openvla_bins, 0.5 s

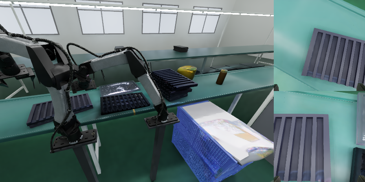R -350 -10 724, -39 33 86, 85 -22 47, 93. L -600 -45 558, -39 52 76, 71 -36 61, 93. Camera 509, 0 -87 -50

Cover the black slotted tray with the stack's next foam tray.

128 128 127 128 128 128 255 128 128 128 128 128 128 255
